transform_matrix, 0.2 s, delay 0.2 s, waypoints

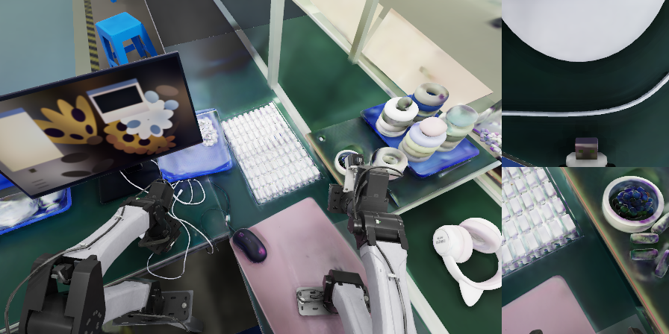R 240 -279 195, 71 -8 -70, -11 -99 0, 53. L 175 222 25, 3 -1 -100, 85 -53 3, 23. Camera -110 -28 834, 57 -1 -82, -3 -100 -1
right matrix: 0.698 -0.114 0.707 0.240 -0.081 -0.994 -0.079 -0.279 0.711 -0.002 -0.703 0.195; gripper: 0.053
left matrix: 0.529 0.848 0.027 0.175 0.849 -0.529 -0.008 0.222 0.007 0.027 -1.000 0.025; gripper: 0.023

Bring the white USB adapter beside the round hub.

right matrix: 0.715 0.103 0.691 0.232 0.068 -0.995 0.077 -0.219 0.696 -0.008 -0.718 0.185; gripper: 0.054
left matrix: 0.525 0.851 0.004 0.172 0.851 -0.525 -0.004 0.223 -0.002 0.005 -1.000 0.019; gripper: 0.000
